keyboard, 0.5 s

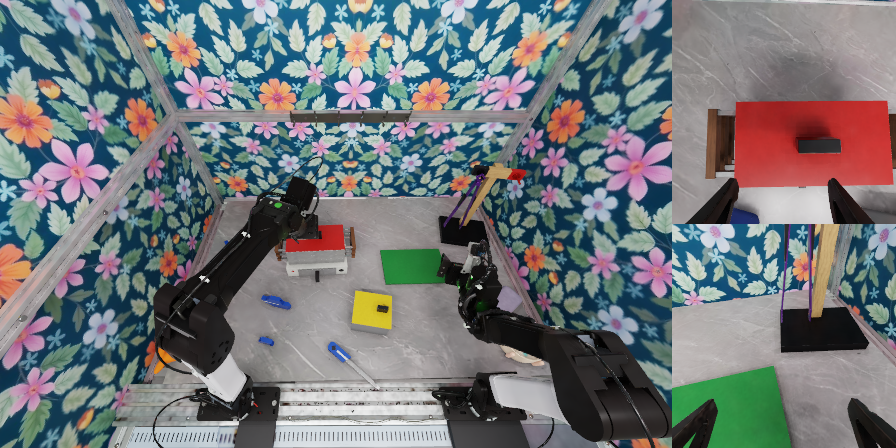R 393 677 406, 19 31 93, 98 1 -21, 93. L -106 586 455, 0 85 52, 100 -1 3, 67. Camera 804, 0 77 63, 100 0 0

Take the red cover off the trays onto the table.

L> d24 f4 w6 k3 l1 x1
